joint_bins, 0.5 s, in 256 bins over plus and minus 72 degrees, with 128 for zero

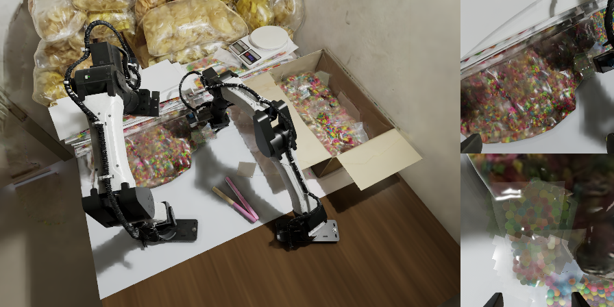R joints 35 139 124 -68 -14 -77, 386 93 57, -3 27 -96, 92 39 8, 52. L joints 12 77 98 -84 5 12, 274 276 306, 46 0 -89, 0 -100 -1, 94. Camera -198 8 896, 48 2 -88, 1 -100 -1

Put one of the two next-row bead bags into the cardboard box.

128 129 129 127 128 128 139 128 128 128 128 128 128 255
